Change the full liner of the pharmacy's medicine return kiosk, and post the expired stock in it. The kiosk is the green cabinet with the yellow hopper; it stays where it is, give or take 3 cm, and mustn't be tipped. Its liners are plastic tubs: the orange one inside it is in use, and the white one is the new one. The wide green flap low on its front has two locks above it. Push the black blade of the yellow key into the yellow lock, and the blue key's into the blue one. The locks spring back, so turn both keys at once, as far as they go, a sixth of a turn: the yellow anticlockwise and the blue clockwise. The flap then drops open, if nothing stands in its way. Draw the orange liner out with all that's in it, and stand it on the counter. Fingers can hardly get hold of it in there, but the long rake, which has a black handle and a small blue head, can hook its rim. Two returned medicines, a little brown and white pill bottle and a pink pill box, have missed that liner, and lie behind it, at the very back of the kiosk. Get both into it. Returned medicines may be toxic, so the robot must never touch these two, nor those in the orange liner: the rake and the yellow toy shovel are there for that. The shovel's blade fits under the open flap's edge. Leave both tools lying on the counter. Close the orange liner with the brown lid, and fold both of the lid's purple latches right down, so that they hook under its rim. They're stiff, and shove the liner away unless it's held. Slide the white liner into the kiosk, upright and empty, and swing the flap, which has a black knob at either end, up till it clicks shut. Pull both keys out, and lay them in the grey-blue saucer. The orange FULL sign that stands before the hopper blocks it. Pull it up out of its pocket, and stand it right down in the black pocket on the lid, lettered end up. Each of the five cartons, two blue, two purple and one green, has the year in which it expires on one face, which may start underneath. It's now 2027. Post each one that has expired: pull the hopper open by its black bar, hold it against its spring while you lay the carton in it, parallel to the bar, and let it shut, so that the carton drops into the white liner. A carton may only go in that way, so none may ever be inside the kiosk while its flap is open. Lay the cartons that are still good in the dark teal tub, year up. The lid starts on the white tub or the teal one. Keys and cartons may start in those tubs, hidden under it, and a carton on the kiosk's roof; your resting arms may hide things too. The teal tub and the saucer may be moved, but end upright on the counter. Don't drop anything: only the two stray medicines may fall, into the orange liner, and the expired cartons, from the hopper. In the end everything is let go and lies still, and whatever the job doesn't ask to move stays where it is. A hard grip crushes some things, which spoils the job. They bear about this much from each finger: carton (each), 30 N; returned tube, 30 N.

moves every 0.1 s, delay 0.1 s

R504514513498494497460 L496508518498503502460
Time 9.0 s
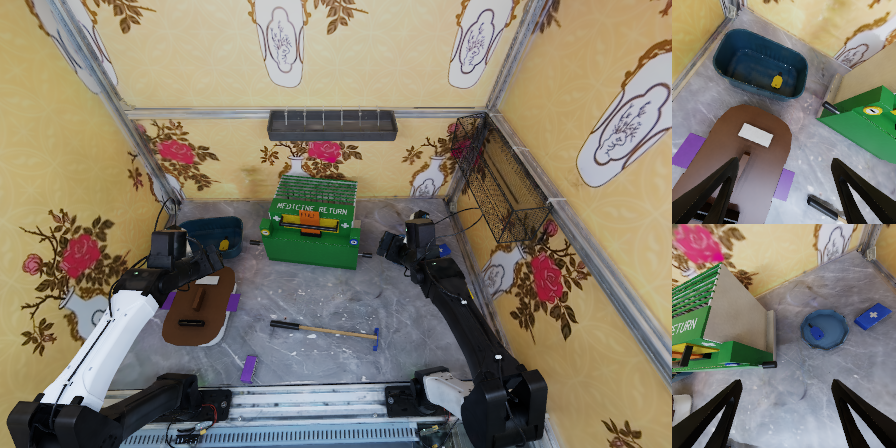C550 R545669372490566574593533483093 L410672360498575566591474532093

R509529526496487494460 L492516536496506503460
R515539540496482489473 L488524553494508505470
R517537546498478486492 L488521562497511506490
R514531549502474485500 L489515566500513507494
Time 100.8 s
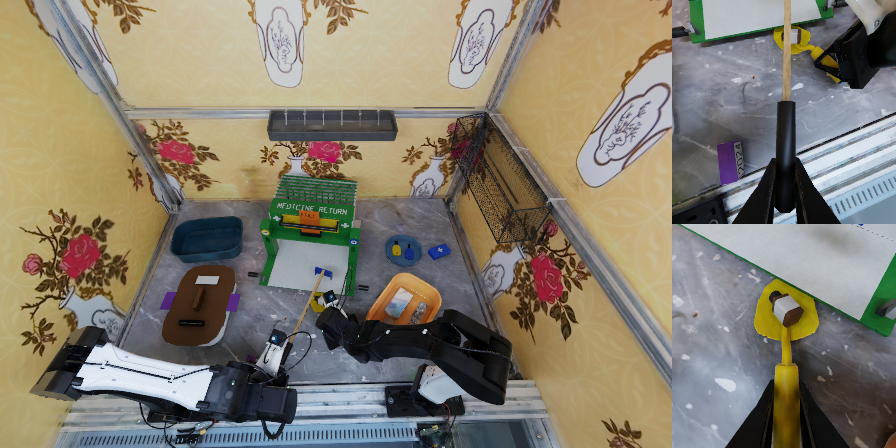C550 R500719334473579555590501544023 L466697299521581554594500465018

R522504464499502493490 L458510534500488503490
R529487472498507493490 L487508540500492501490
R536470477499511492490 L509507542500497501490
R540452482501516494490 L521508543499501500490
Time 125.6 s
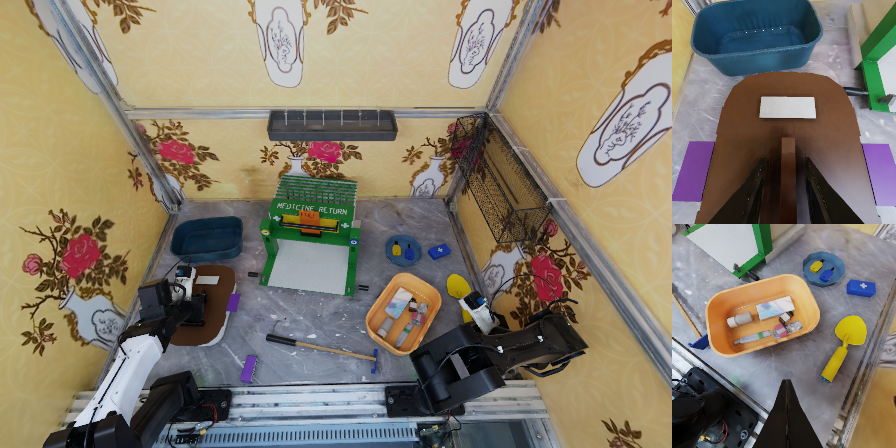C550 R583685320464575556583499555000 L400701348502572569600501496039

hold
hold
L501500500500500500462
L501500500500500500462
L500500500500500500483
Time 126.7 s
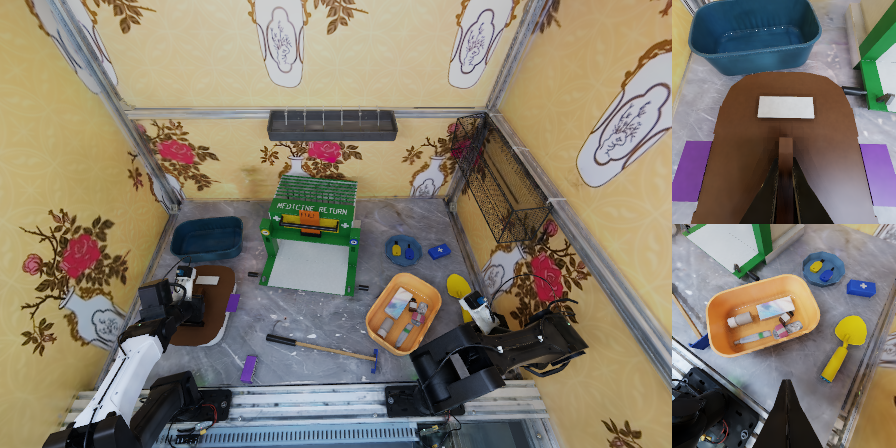C550 R583685320464575556583499555000 L401701347503573569600500495012

L498465506506500501490
L507469504504500501490
L516466501503501501490
L535469503505502502490
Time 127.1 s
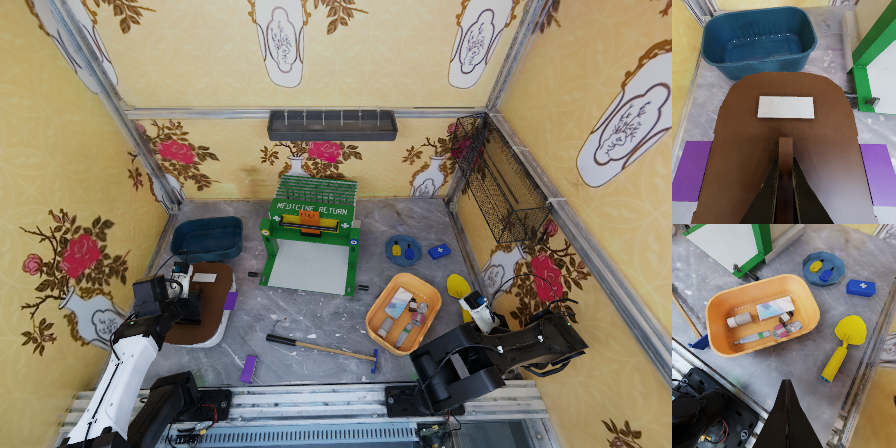C550 R583685320464575556583499555000 L401695346502573569600501495012

L547476504507501501490
L559485505505501499490
L560487508504499496490
L559486510504497495490
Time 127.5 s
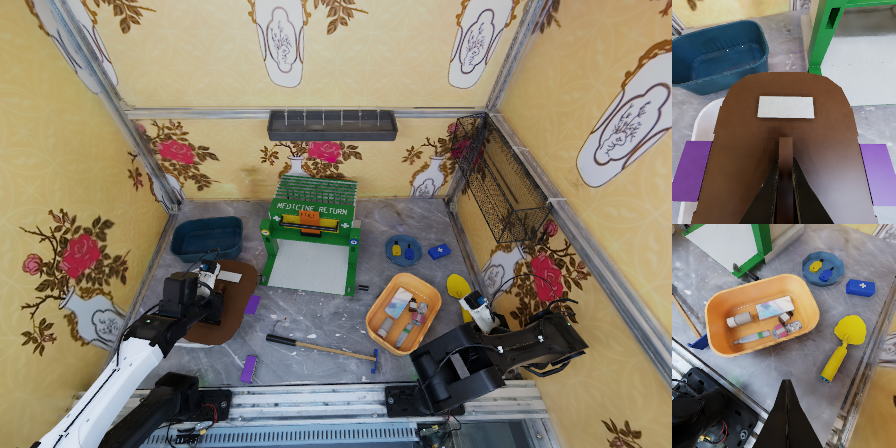C550 R583685320464575556583499555000 L422691345511573567598504479012

L562480513507497494490
L565476514509497492490
L568473515510498490490
L569473516510497490490
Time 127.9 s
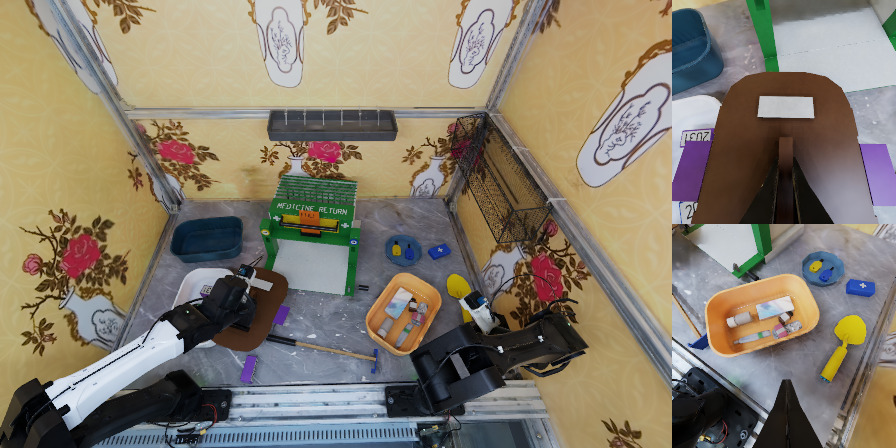C550 R583685320464575556583499555000 L444695342516577561595505469012

L571475516509498490490
L572476514509498491490
L573477513508499491490
L573477512508500491490
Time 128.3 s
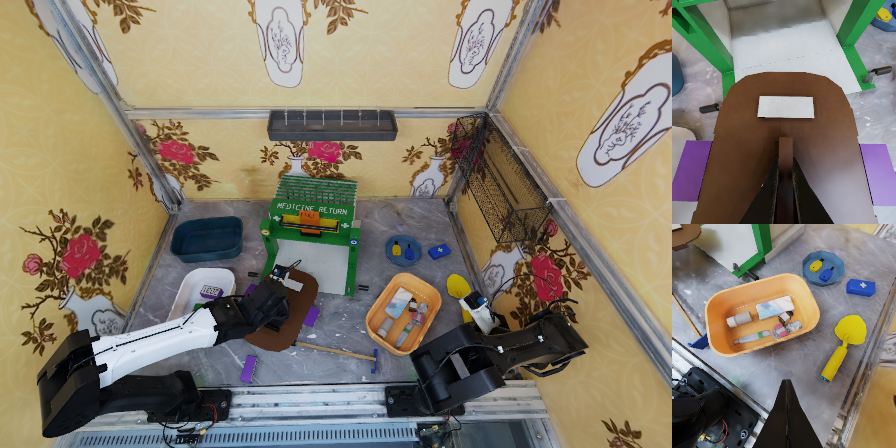C550 R583686320464575556583499555000 L466695342521577561593504463012

L573478512507500491490
L572481510506501492490
L571483508506502494490
L572484507505502494490
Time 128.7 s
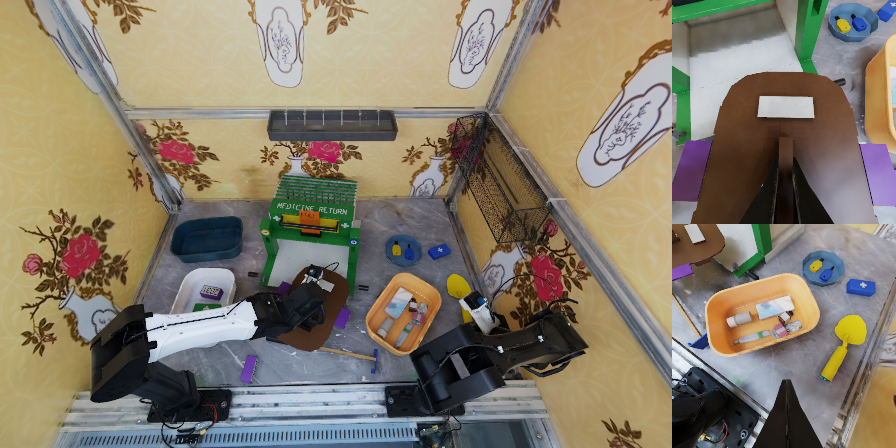C550 R583686320464575556583499555000 L486694343526576560590503457012

L572484506505503494490
L573485505504504495490
L572487502503505496490
L571489501502506497490
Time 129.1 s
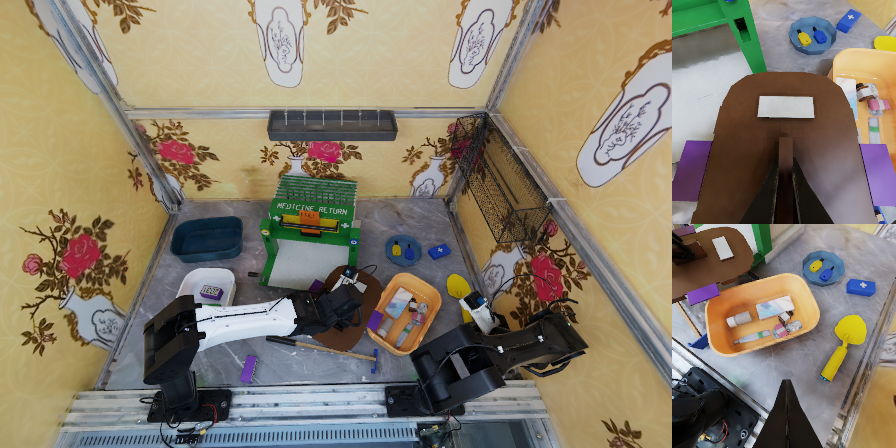C550 R583686320464575556583499555000 L513694342533574558586501449012

L569491500502506498490
L567493499501506499490
L565495498501507501490
L563497498501506500490
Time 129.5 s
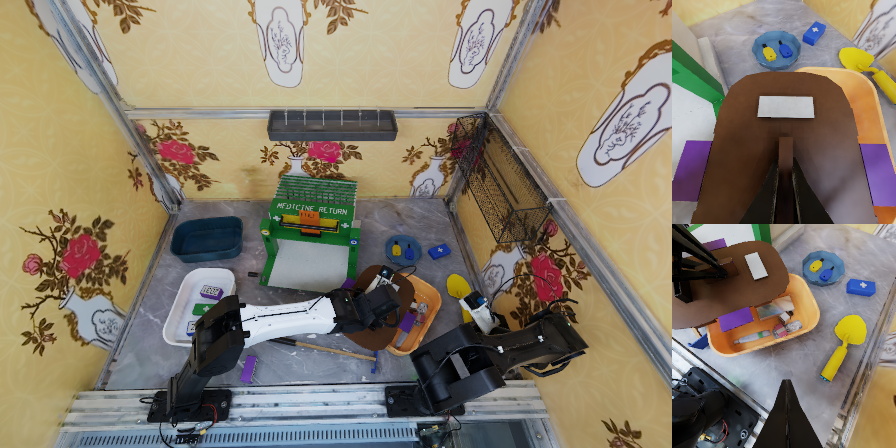C550 R583686320464575556583499555000 L536694342539573556582500443012

L560499500502505499490
L537499500502503500490
L516498500
L500496500
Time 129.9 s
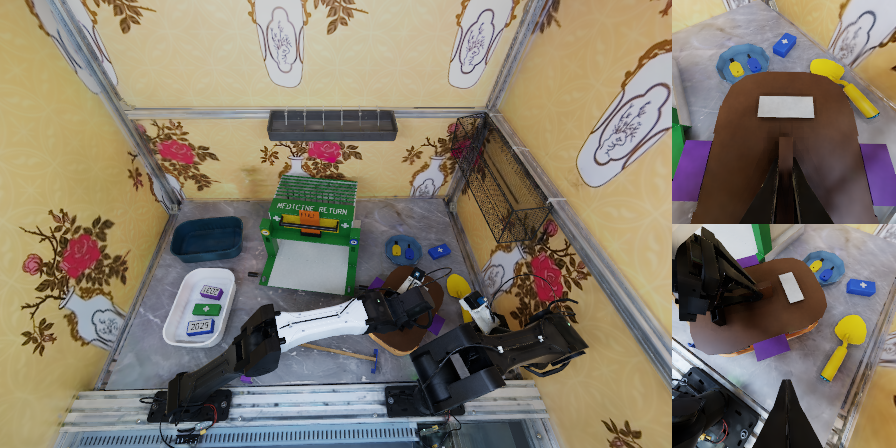C550 R583686320464575556583499555000 L554696342542572555579500439012

L501491503
L504488504502499497490
L505487504502499496490
L505489504502499496490
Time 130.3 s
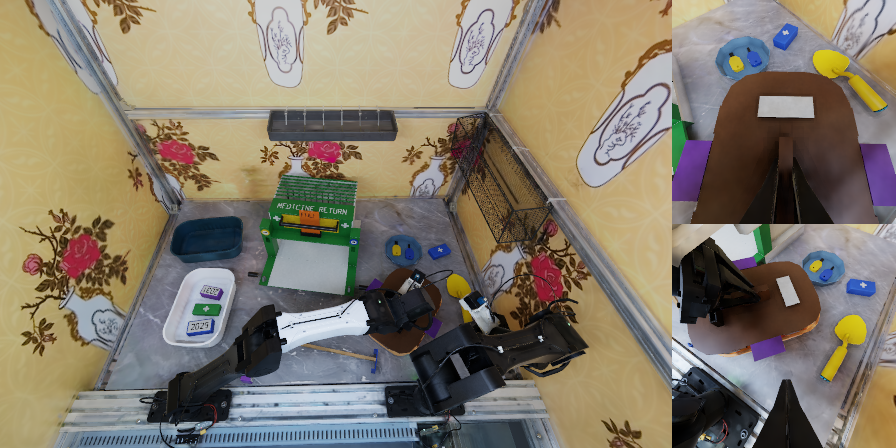C550 R583686320464575556583499555000 L553696342540574554579502438012

L503493503
L502495503
L502495503
L502496503
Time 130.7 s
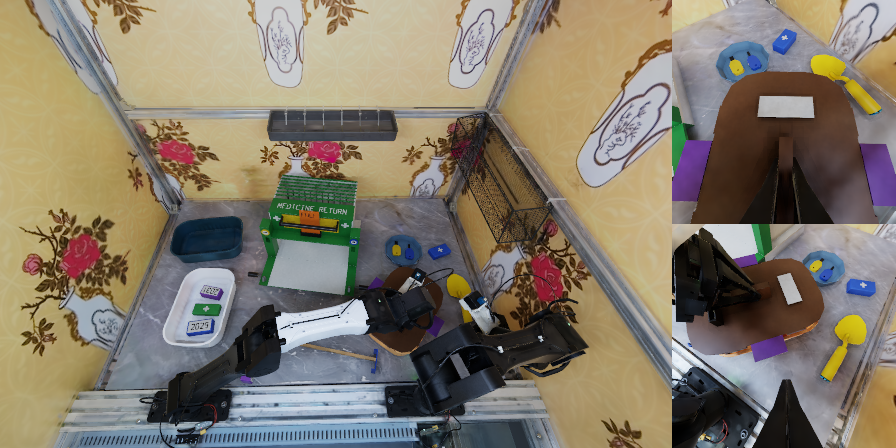C550 R583686320464575556583499555000 L554695342542573555579501438012

L501497502
L501497501
L500498501
hold
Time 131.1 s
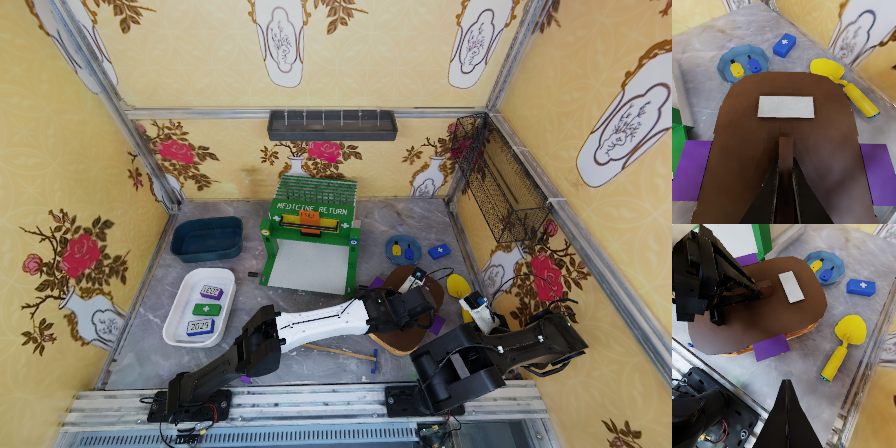C550 R583686320464575556583499555000 L554694342542572555579501439012

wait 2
L501506499
L503513497499500498490
L503513498
L500514497
L499508497
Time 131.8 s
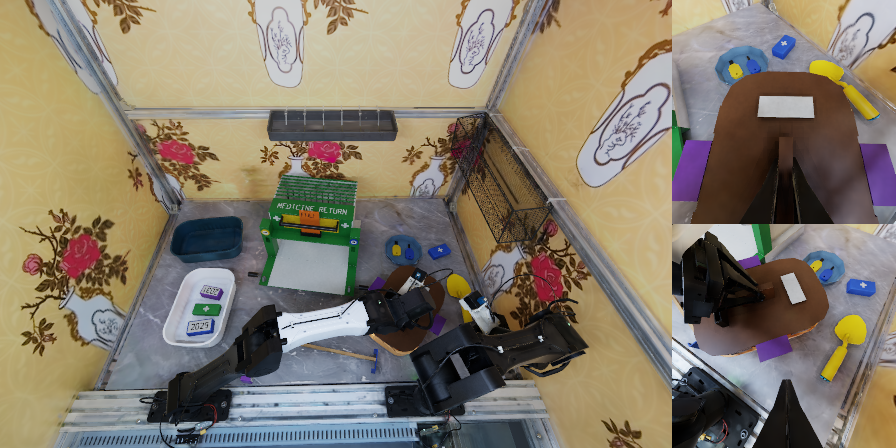C550 R583686320464575556583499555000 L555695343543571556579500439012

L499507497
L498507497
L498507497
L498506497
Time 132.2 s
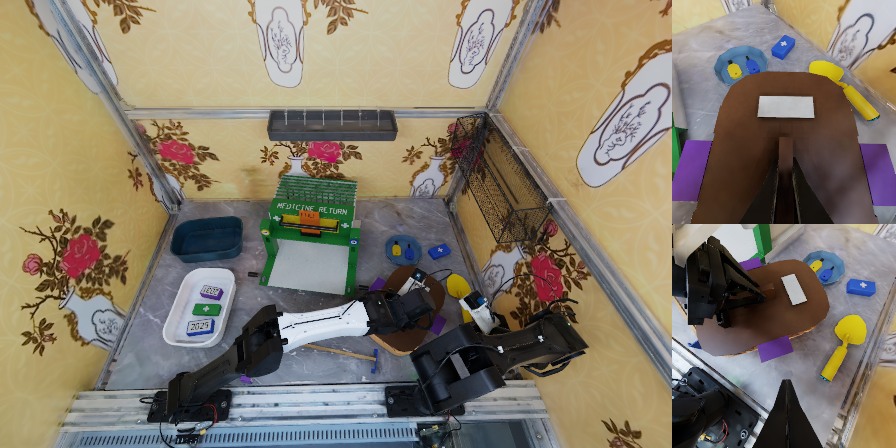C550 R583686320464575556583499555000 L555696343544570556579500439012

L499503497
L500502497
L500500498
L501498498
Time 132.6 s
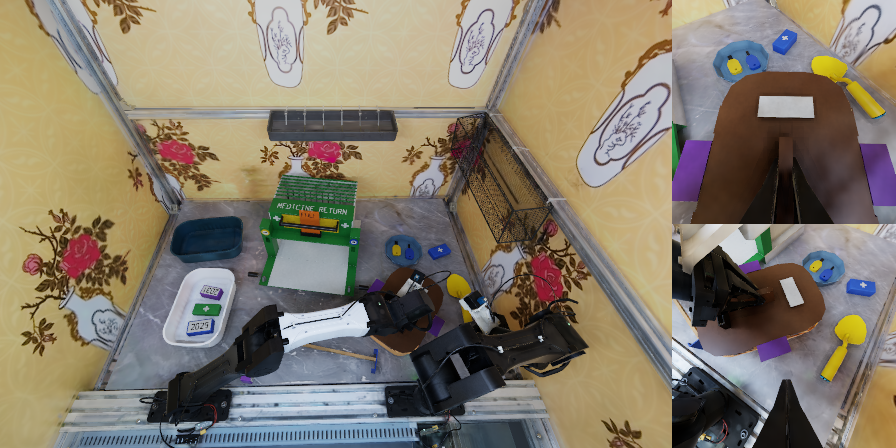C550 R583686320464575556583499555000 L555698342543571556579500439012

L501498499
L501498499
L501498499
L500498499
L500498499
L500498500
L500498500
L500498500
L500502500
L500506500
L500509499
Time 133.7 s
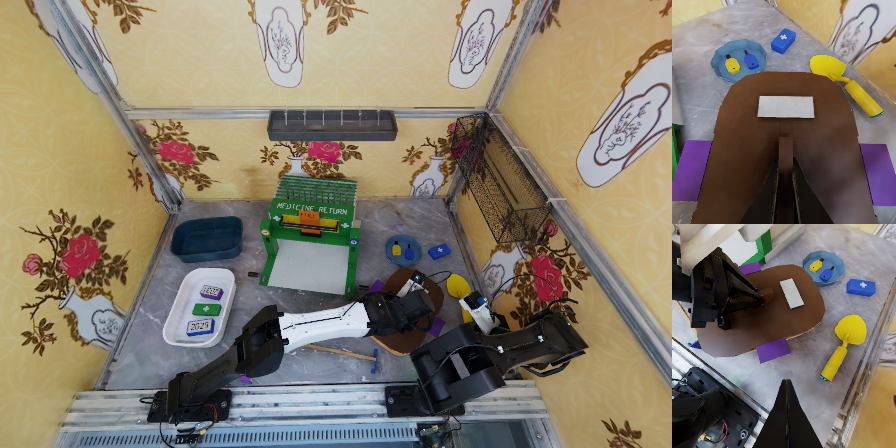C550 R583686320464575556583499555000 L555698342543571555579499439012

L501511500
L501510500
L502509501
L502508501
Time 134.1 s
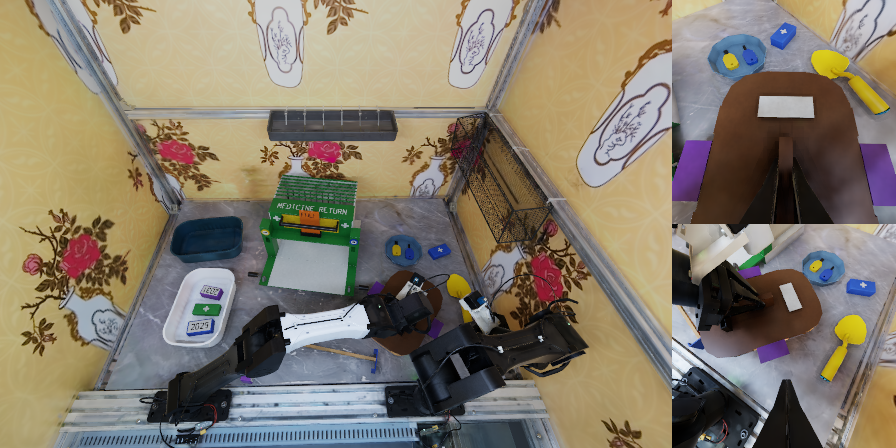C550 R583686320464575556583499555000 L554701342543572555579500439012

L502505501
L501505501
L500505500
L500505500
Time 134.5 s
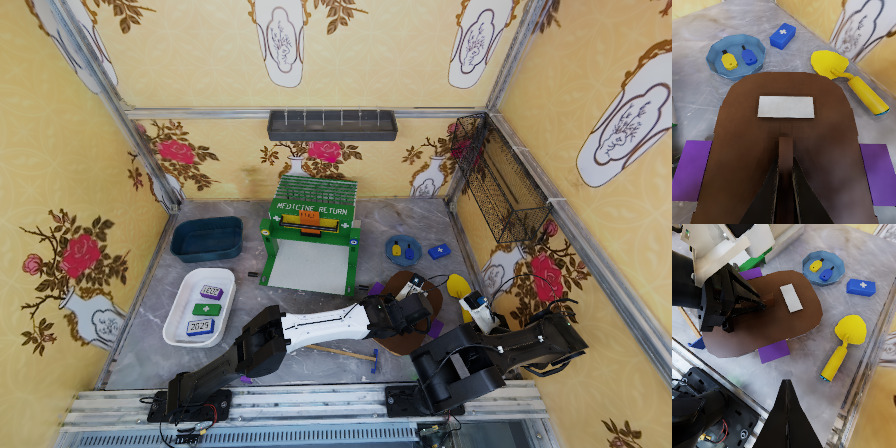C550 R583686320464575556583499555000 L555701342543571555579499439012

L500506500
L500506500
L500505500
L500505500
L500505500
L500504500
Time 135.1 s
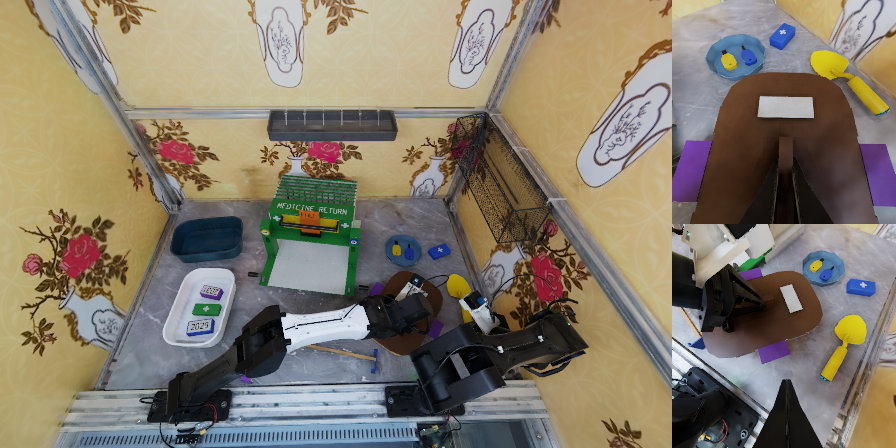C550 R583686320464575556583499555000 L555701342544571555579499439012

L500504500
L500504500
L500504500
L499504500
L500504500
L499504500
L499504500
L499504500
L499504500
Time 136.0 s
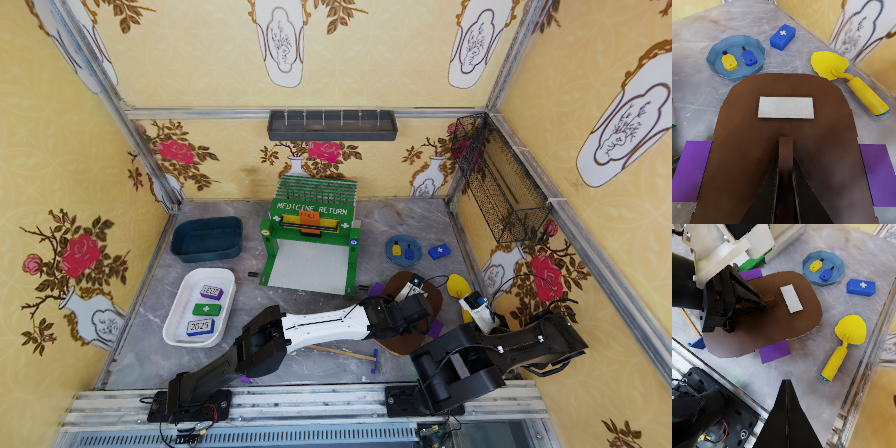C550 R583686320464575556583499555000 L555702342544570556579499439012

L499503500
L499503500499500501522
L499503500499500501522
L499503500499501501518
L498504499
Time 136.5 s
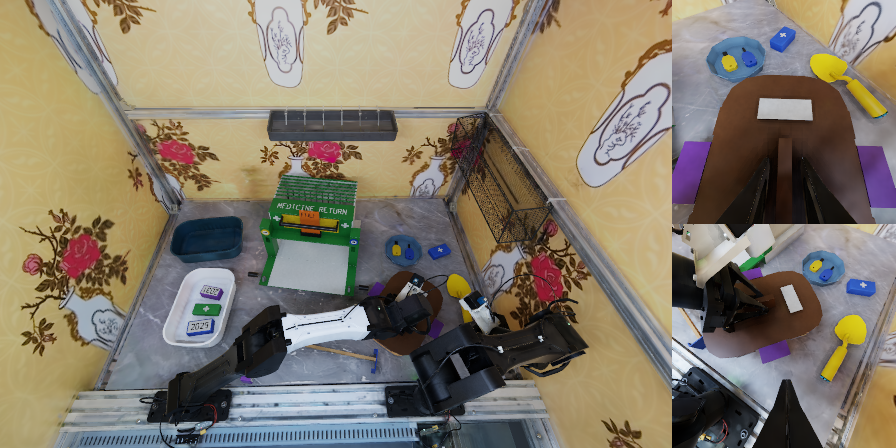C550 R583686320464575556583499555000 L556701342545570556579498439032

L497504499
L497503500
L497503500
L497503500
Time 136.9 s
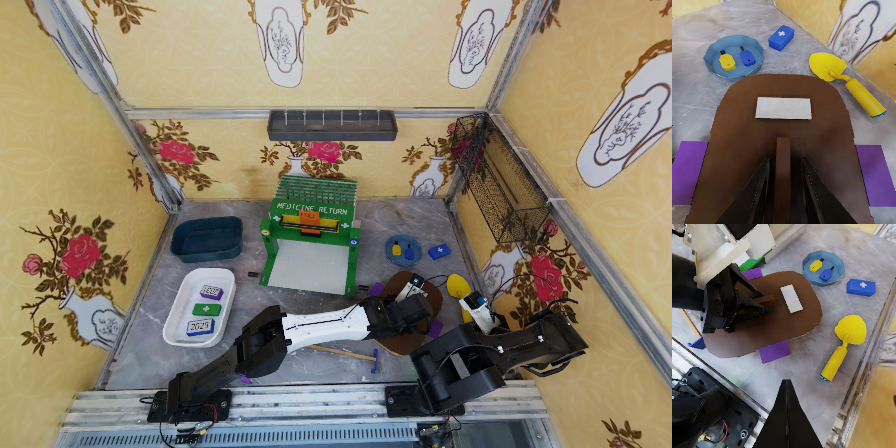C550 R583686320464575556583499555000 L556702342545570555579497439033

L497503500
L498502500
L498502500
hold
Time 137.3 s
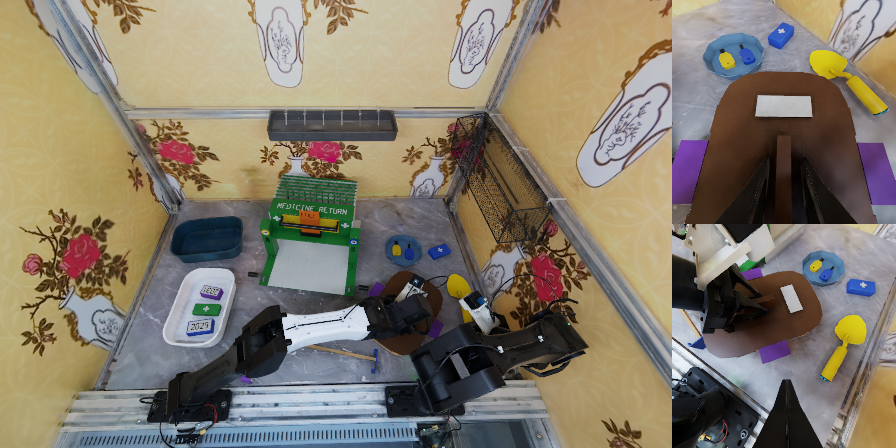C550 R583686320464575556583499555000 L555702341544571555579498438033

hold
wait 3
L490477491501499500500
R501500501501500499500 L479454481502498499500
R489513510503501497500 L474443482500508497500
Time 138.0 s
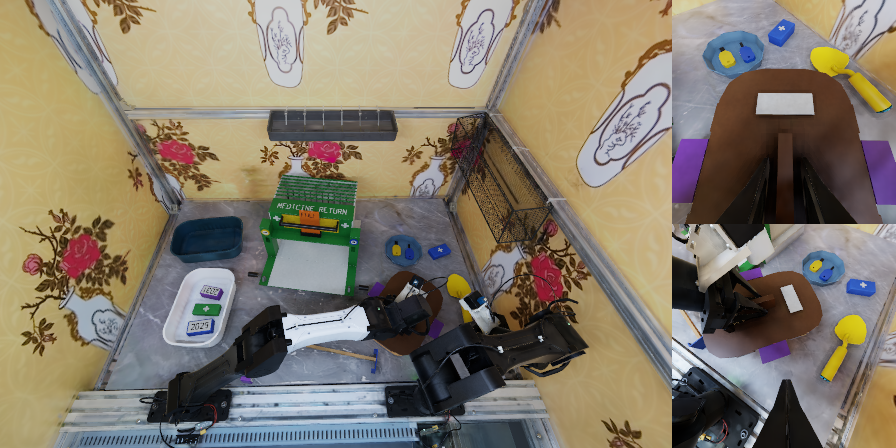C550 R583686320464575556583499555000 L554703341543572555578500438033

R478527519505502495500 L477433484499518493500
R472533520505502497500 L483442500498532490500
R480530518504505499500 L489457513499541490500
R496527513502507502500 L489473525501546492500
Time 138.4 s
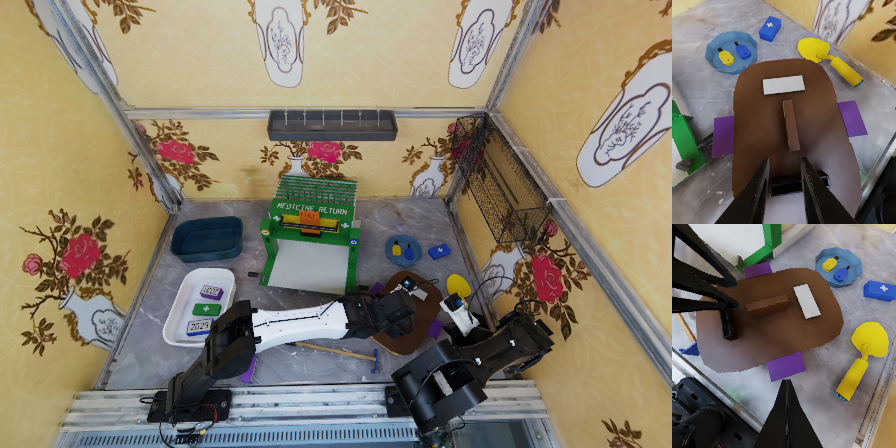C550 R574694322464575555582497558000 L544693335551575542566498425033

R503528508499506503500 L491480525503549492500
R506518505500505502500 L490486518501551495500
R505509505501503500500 L487489512499552497500
R503504504 L484491512499551499467
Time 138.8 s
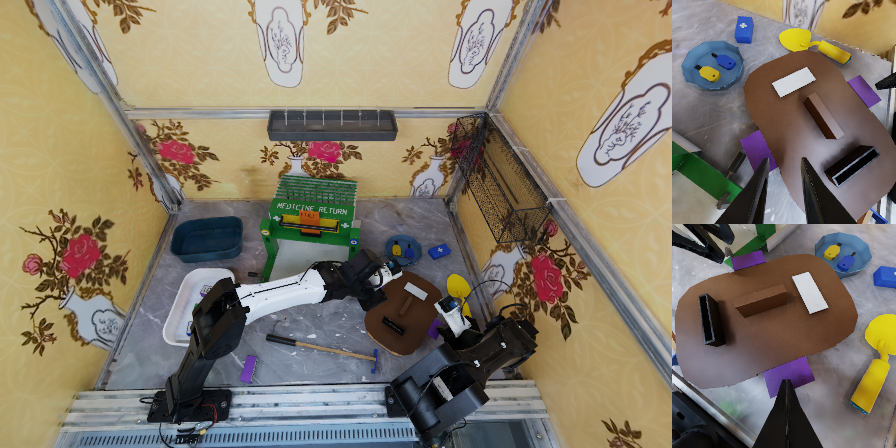C550 R573701324465575555584500554000 L536694347563576517531495405033

R501502503 L480498513498551500467
R500502502 L483503514502545499487
R499502502 L489502516506540497500
R499501502 L497513499504529496500
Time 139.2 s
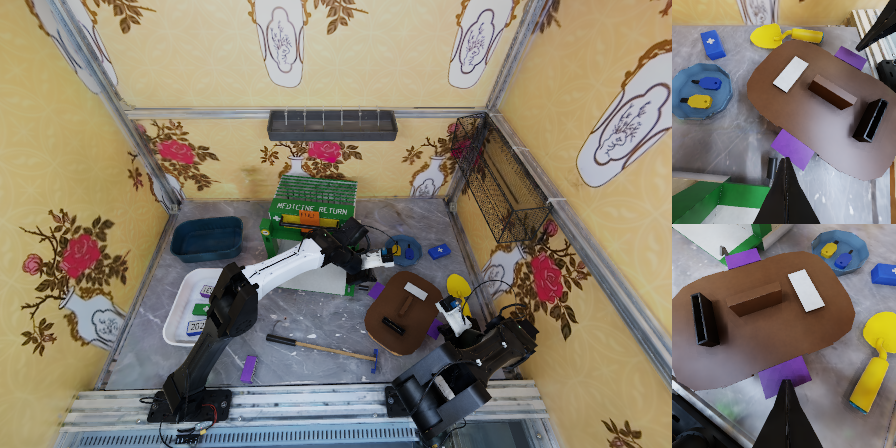C550 R574701324466575556585500552000 L532694357564577493494496400000

L504522485501520497500
L503518479498512498500
L506507485498508497500
L508496492499505495500
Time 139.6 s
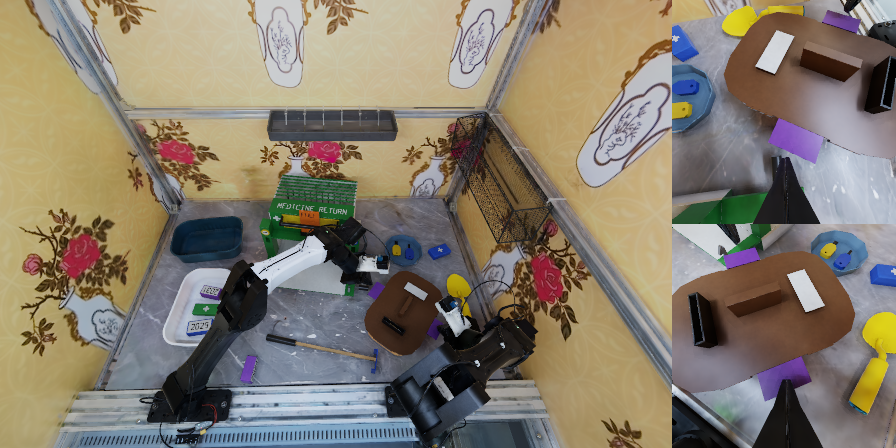C550 R574702325466575557585499552000 L529702358560578482473498404000

L508492496499503495500
L507493497499503496500
L506493497499502496500
L506493497499502496500
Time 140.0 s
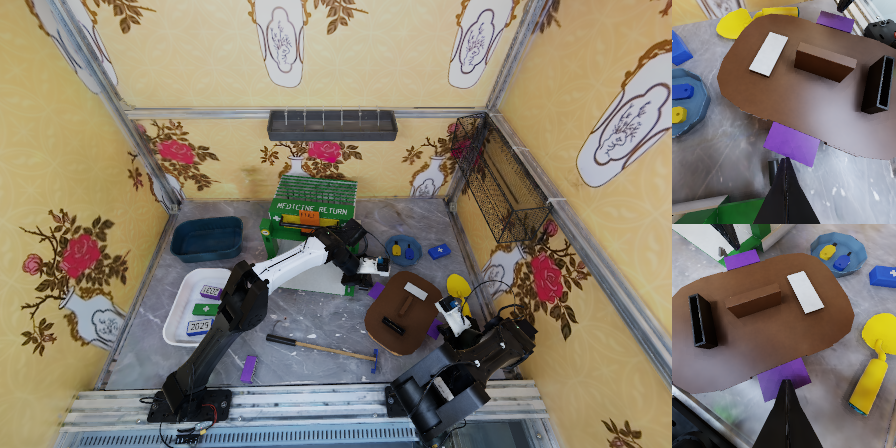C550 R574701325466575557585499552000 L530702357561577480470499404000

L505493498500501497500
L503494499
L502495500
L501496500
